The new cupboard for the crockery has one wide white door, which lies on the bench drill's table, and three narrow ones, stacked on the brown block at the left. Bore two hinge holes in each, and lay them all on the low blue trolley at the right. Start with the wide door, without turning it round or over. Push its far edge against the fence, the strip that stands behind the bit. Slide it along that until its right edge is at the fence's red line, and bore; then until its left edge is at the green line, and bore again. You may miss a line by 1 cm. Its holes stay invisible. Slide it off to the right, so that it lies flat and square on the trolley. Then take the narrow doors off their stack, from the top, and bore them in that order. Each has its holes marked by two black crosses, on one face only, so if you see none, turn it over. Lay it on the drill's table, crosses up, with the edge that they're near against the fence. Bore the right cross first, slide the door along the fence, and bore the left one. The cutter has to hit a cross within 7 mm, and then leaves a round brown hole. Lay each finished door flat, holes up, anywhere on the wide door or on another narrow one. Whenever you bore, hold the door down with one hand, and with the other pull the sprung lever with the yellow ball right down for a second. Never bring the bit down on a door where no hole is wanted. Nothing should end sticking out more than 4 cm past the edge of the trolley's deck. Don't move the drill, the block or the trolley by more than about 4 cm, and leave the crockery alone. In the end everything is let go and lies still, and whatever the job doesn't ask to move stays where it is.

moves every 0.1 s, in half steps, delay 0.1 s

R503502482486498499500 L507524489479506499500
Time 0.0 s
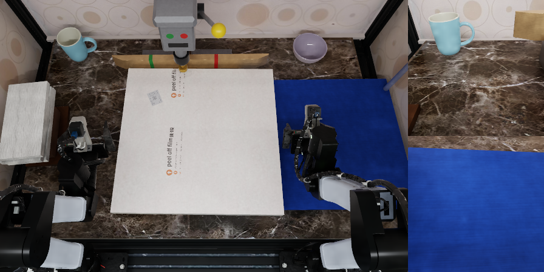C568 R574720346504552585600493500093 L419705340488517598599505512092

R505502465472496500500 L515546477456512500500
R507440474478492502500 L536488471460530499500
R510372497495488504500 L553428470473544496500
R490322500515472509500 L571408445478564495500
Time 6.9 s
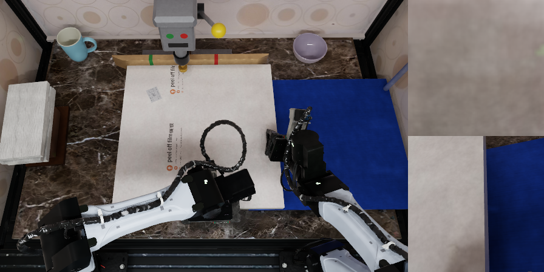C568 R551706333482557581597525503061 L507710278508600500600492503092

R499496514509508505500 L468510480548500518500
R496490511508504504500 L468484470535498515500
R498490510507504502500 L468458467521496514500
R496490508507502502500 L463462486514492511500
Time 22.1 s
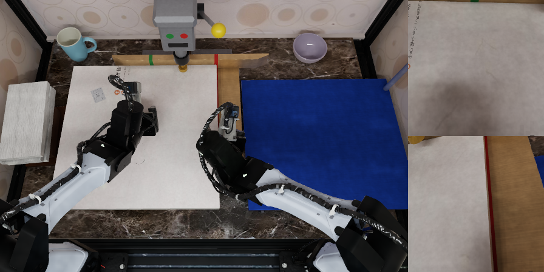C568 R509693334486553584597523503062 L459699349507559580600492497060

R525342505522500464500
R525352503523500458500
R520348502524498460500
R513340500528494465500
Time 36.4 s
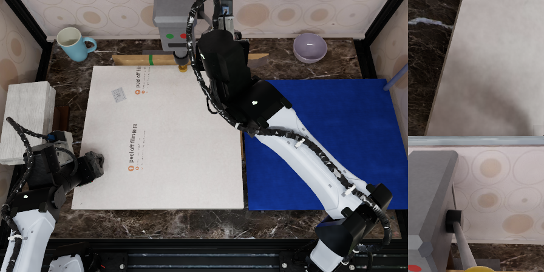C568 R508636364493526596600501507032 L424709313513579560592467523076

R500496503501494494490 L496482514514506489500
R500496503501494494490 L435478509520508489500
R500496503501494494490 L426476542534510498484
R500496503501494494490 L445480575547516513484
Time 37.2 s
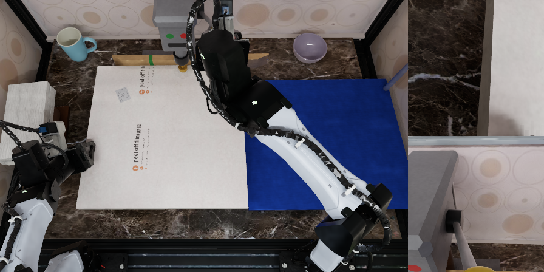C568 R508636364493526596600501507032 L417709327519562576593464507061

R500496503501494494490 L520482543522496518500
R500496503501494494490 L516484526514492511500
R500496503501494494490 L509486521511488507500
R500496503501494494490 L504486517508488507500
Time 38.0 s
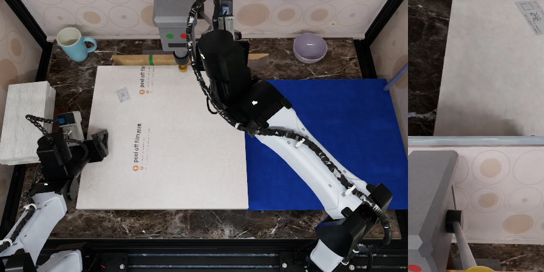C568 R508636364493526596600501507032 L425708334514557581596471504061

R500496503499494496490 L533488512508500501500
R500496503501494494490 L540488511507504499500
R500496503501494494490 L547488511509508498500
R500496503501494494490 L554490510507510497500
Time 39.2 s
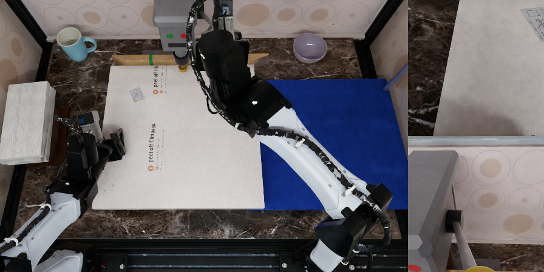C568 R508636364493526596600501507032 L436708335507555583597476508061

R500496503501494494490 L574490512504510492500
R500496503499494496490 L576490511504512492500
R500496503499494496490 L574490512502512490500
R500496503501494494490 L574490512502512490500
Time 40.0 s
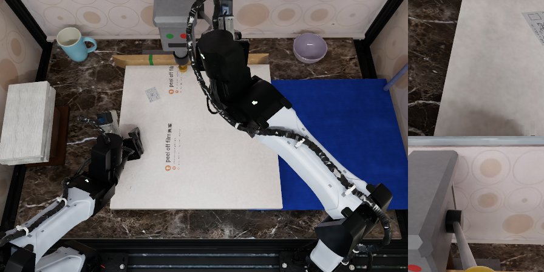C568 R508636364493526596600501507032 L448708336505555584597476509061

R500496503501494494490 L582490509502514490500
R500496503501494494490 L582492509501514489500
R500496503501494494490 L582490509502514490500
R500496503499494496490 L584490509501514489500
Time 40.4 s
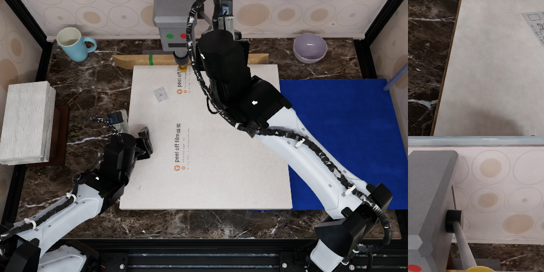C568 R508636364493526596600501507032 L454708336505554584597477509061

R500496503499494496490 L587492509501514489500
R500496503501494494490 L589492508501514489500
R500496503501494494490 L589492508501514489500
R500496503501494494490 L587492506501514489500
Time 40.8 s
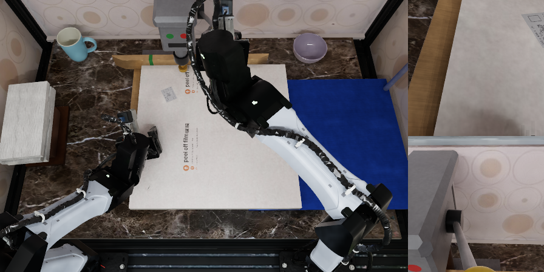C568 R508636364493526596600501507032 L460708336505554584597477509062

R500496503501494494490 L587492506501514489500
R500496503499494496490 L589490505501514489500
R500496503499494496490 L583492504501514489500
R500496503501494494490 L576490505501514489500
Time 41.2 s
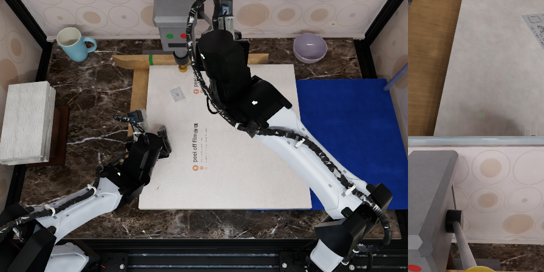C568 R508636364493526596600501507032 L466708337505554584597477509062

R500496503501494494490 L566492506500514490500
R500496503501494494490 L561492505500512490500
R500496503499494496490 L555492504501512492500
R500496503499494496490 L552492504502514490500
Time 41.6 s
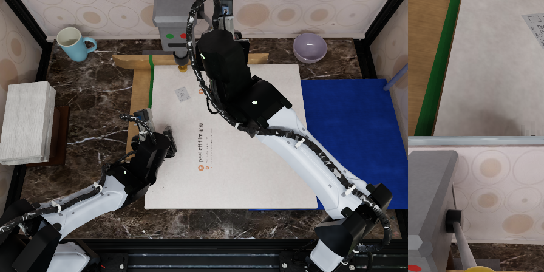C568 R508636364493526596600501507032 L469708337505555584597477509062

R501496502501494494490 L549492504502514490500
R500496503501494494490 L549492504502514490500
R500496503499494496490 L549492504502514490500
R500496503499494496490 L549492504502514490500
R500496503499494496490 L549492504502514490500
R500496503501494494490 L547492503501514492500
R500496503501494494490 L544492503501514492500
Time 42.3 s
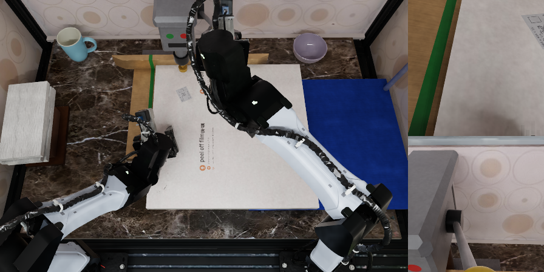C568 R508636364493526596600501507032 L470708337505554584597477509062

R500496503501494494490 L542492504500514490500
R500496503499494496490 L542492504500514490500
R500496503499494496490 L544492503500514490500
R500496503501494494490 L544492503500514490500
R500496503501494494490 L544492503500514490500
R500496503499494496490 L544492503500514490500
R500496503499494496490 L542492504500514490500
R500496503501494494490 L544492503500514490500
R500496503501494494490 L544492503500514490500
R500496503499494496490 L500500500500500500500
R500496503499494496490
R500496503501494494490
R500496503501494494490
R500496503499494496490
R500496503499494496490
R500496503499494496490
R500496503501494494490
R500496503501494494490
R504494505502496496540 L502498499499508498500
R507492505502498496540 L500496497499516496500
R507496477500500503533 L477492500499518493500
R490502436499496514500 L454488501501516492500
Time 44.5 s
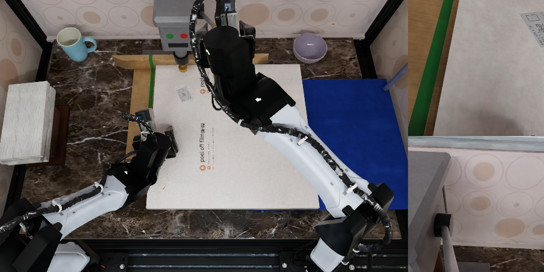C568 R512635366496525597600495505070 L470708336509555583597476506061

R501524391492492522500 L444484504503506495500
R521538354489490527500 L438480509506498498500
R564548366486496537500 L455482511508496501500
R595558392486502543500 L466484509508494504500
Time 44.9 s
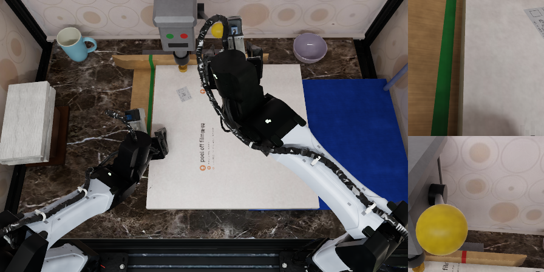C568 R517641354495529595600494507070 L466708336518557581595470500061

R605578417481502544500 L474486509508492504500
R605596430477500545500 L475484510509490505500
R592598438477494545500 L473482511509490505500
R577596443479488548500 L472482513509488505500
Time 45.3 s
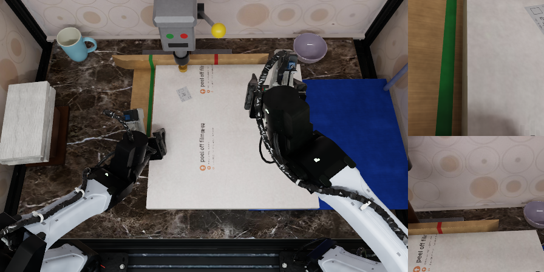C568 R539651341497534594600506501070 L465708335520557580595470498061

R568608460479484548500 L473484511508488504500
R559624475478480546500 L476488509508490504500
R560644488476482543500 L484492505505492503500
R561654492474484541500 L493496503
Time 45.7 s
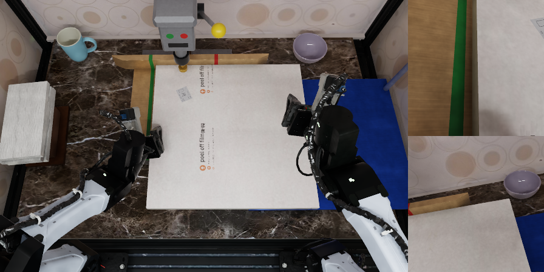C568 R561667337496542591598520496070 L463706336516555582596471500061

R548640489476488537500 L497496503
R538620490476492535500
R497602493486488530500
R470594491492486525500
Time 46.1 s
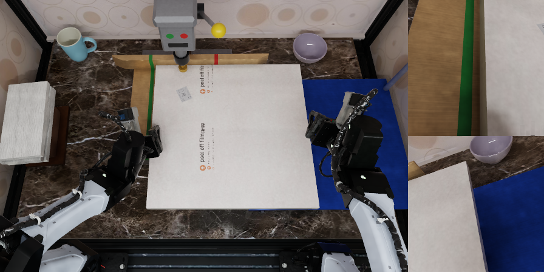C568 R578688337496553585595529487070 L462706337514554583596473502061

R453588489496486521500
R454580491498490520500
R457562494502492519500
R457550494502492519500
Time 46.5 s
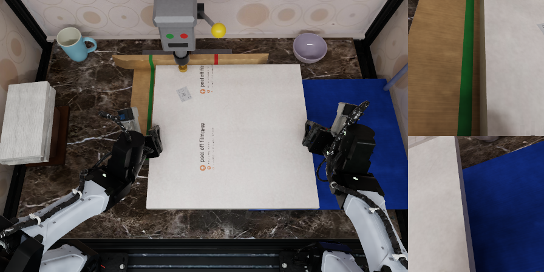C568 R578701336492555583595530488070 L462706337514554583596473502061

R452532492501494517500
R450522492499494518500
R440518489497494518500
R439524485494498521500
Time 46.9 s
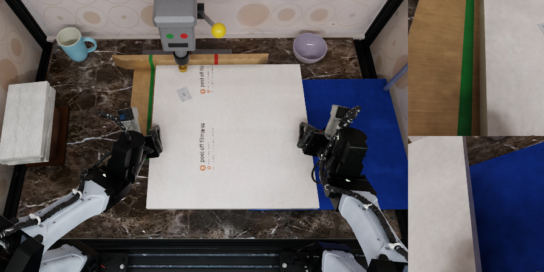C568 R575704337490552585595530493070 L462706337514554583596473502061

R435528480491498520500
R437530479490500519500
R444530478490502519500
R450530479490502519500
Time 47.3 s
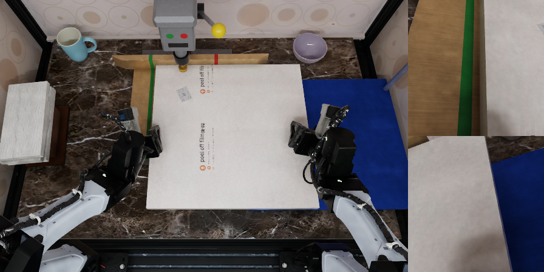C568 R568703338488551585595531495070 L462706337514554583596473502061

R452530479490504519500
R452530479488504517500
R451530478488502517500
R454530478488502517500
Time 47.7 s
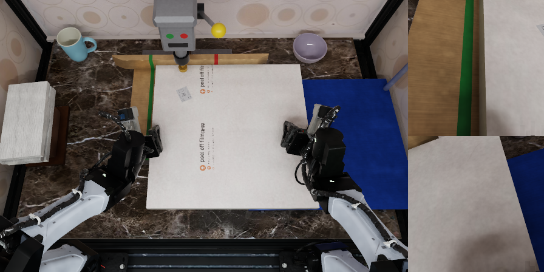C568 R564703338488550586595531495070 L462706337514554583596472502061

R457530478488502517500
R457530478488502517500
R464530478487500519500
R470528478487500519500
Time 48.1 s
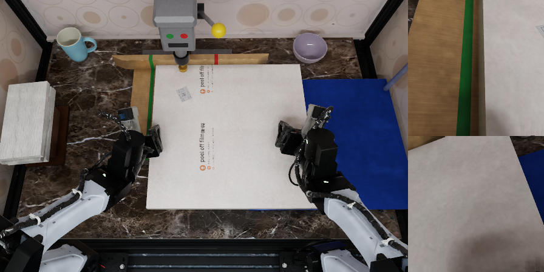C568 R561703338489550586595531494070 L462706337514554583596472502061

R474530477487500519500
R474530477487500519500
R502528477485498517500
R534526478487498516500
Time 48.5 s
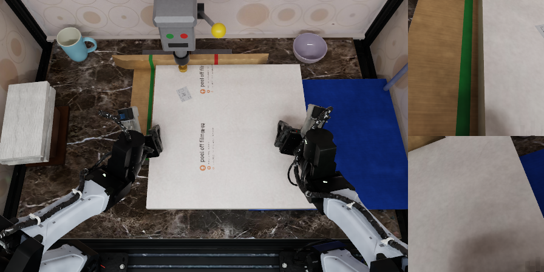C568 R560703338489549586595532494070 L462706337514554583596472502061

R551526477487498516500
R555528476487496513500
R517528473487490513500
R489524473489488512500
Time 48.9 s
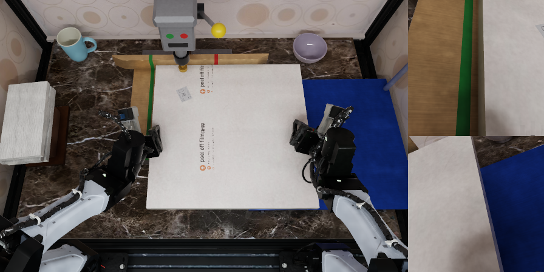C568 R572704338492550586594533489070 L462706337514554583596472502061

R473522476489488512500
R473522476490492513500
R477520478490494513500
R478520479492494512500
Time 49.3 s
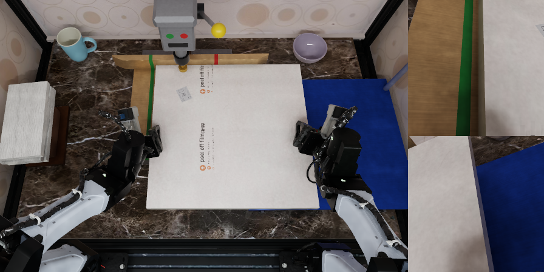C568 R573704338490551585594533491070 L462706337514554583596472502061

R481518482492496512500
R484514487495498509500
R489506493495500507500
R496502498
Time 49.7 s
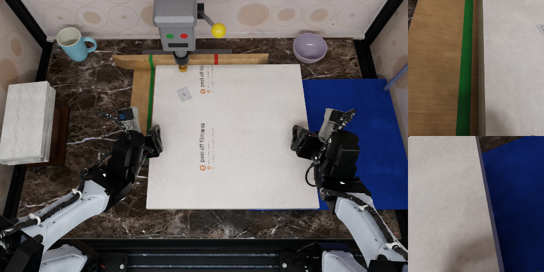C568 R571707335486553583593537492070 L462706337514554583596472502061

hold
R503496503
R503496503
R503496503
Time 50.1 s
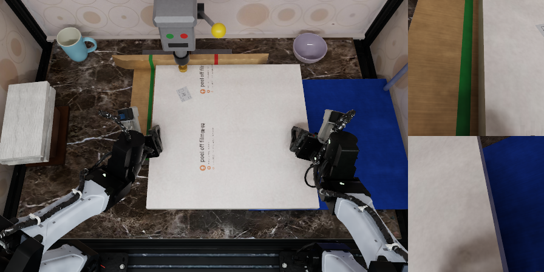C568 R570707335485554583592538491070 L462706337514554583596472502061

R503496503
R503496503
R503496503
R503496503
R503496503
R494496505
R485496507503498497500
R469496507
R462496507
R465496508
R468494508
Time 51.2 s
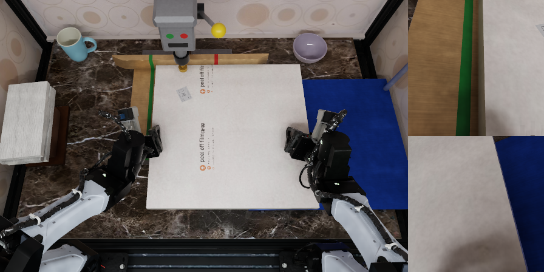C568 R567707335486555583593536492070 L462706337514554583596472502061

R459492507502498506500
R451492506503496510500
R443492505503492510500
R437490505503490513500
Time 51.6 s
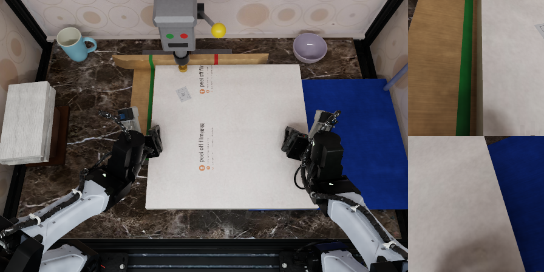C568 R566708335493555583594531487071 L462706337514554583596472502061

R435490506503490516500
R435490506503490516500
R438490506503490516500
R438490506503490516500
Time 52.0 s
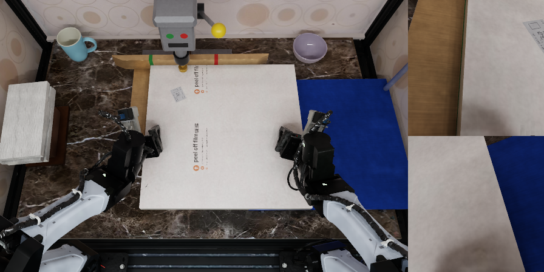C568 R562708335494555583594530487071 L462706337514554583596472502061

R445490506503490516500
R453490505503490516500
R458490506503488516500
R458490506503488516500
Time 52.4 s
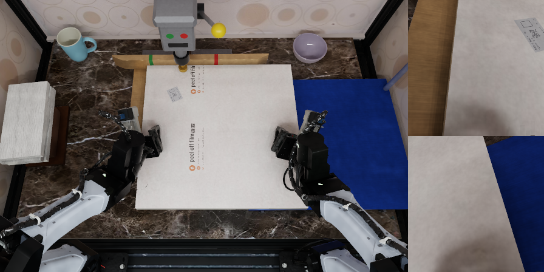C568 R560708335494555583594530487071 L462706337514554583596472502061

R489488506503488516500
R518486506503488516500
R538486505503488516500
R552488504503490507500
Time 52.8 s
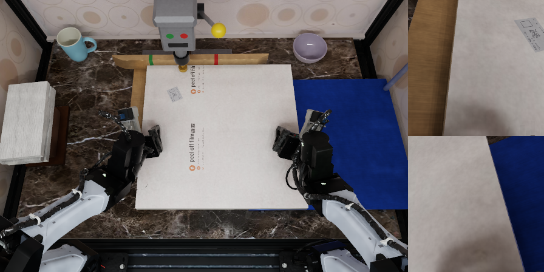C568 R561707335489555583593535489071 L462706337514554583596472502061

R528492500503490503500
R506498498501488502500
R492502496500490500500
R492500496502492499500
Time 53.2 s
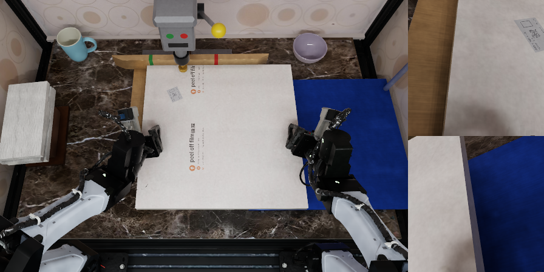C568 R568706336487553584592538490071 L462706337514554583596472502061

R495500497
hold
hold
hold
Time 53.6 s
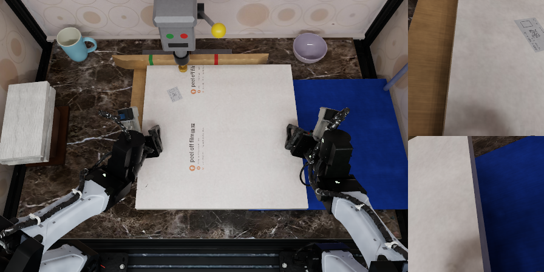C568 R567706336485553583592538493071 L462706337514554583596472502061

R500504497
R500504497
R502506499
hold
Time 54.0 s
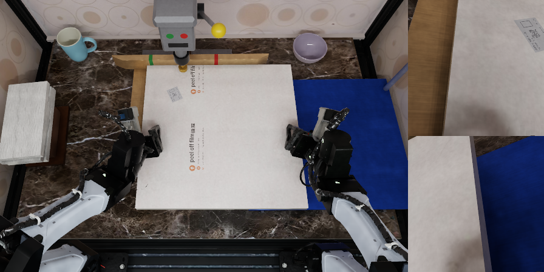C568 R567706336484553583592538493071 L462706337514554583596472502061

hold
hold
hold
hold
hold
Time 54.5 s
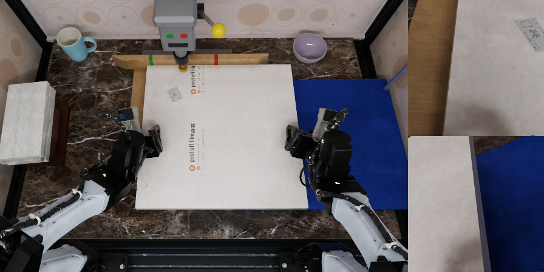C568 R567706336484553583592538493071 L462706337514554583596472502061

hold
hold
hold
hold
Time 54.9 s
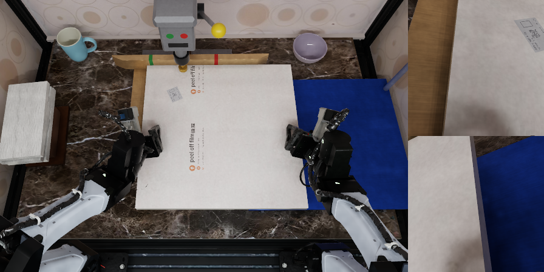C568 R567706336484553584592538493071 L462706337514554583596472502061

R494504499 L506506501
R487506497 L511512501500500497500
R480506498 L525510503
R476506499498502501500 L537510504
R483504501 L538508505
R493502501 L541504506
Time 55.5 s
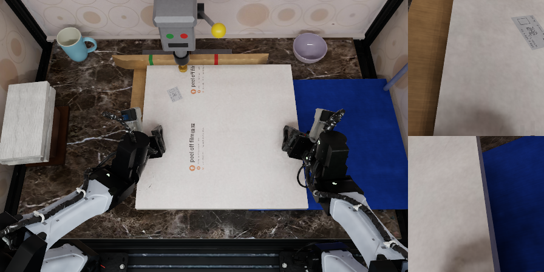C568 R564707336483553583593537495071 L463707337512554583596473504061

L548502502501506494500
L555502502499510493500
L565502501500512490500
L572500500500514487500
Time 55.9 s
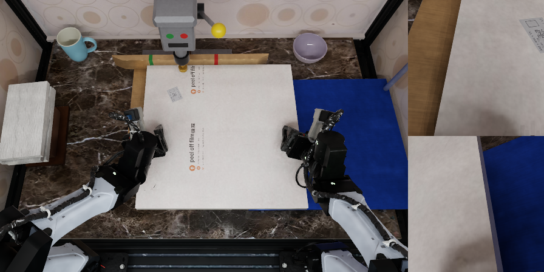C568 R564707336484553583592538493071 L463707337505554584597478509061

L580500500500516484500
L584498499499518483500
L581496499499518483500
L578496498499516480500
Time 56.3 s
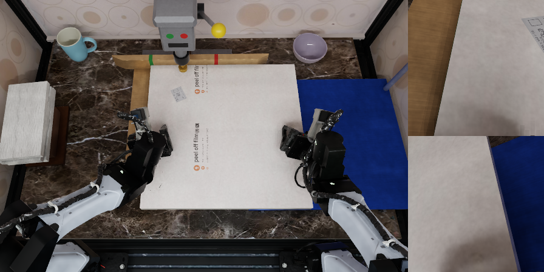C568 R564707336485553583592538492071 L467707338503554584598480509061

L568496499501516482500
L563496498501516482500
R494498499 L560496498501516482500
R494498499 L560496498501516482500
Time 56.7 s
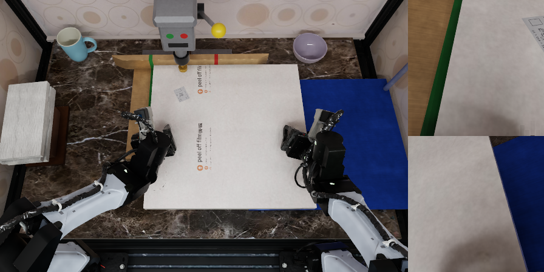C568 R565707336487553584592537491071 L468708338503554584597480510061

R494498499 L530494499501516482500
R494498499 L500492497501518482500
R496498501 L479492496499518483500
R494498499 L462494495501516486500
R494498499 L472504494502512496500
R496498501 L488516492498510501500
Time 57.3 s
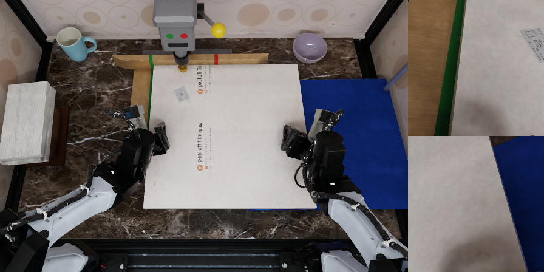C568 R565707336487553584592537491071 L465704338512553584595470505061

R496498501 L502520490497508503500
R496498501 L502518493498506504500
R496498501 L499516493
R496498501 L498516494
